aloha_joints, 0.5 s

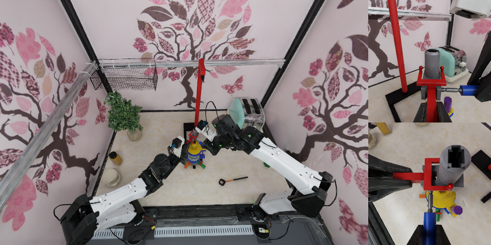R joints 45 82 87 -58 -6 -4, 246 -38 287, 37 51 -78, 77 -63 -4, 13. L joints -51 60 29 31 -12 -1, 258 41 280, 78 -63 1, -63 -78 0, 10. Camera -127 63 894, 65 -1 -76, -3 -100 -1
[-0.893, 1.047, 0.510, 0.543, -0.207, -0.015, 0.11, 0.786, 1.423, 1.523, -1.013, -0.108, -0.062, 0.15]

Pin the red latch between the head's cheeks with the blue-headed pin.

[-0.892, 1.045, 0.511, 0.545, -0.192, -0.014, 0.00, 0.796, 1.427, 1.528, -1.008, -0.095, -0.047, 0.00]
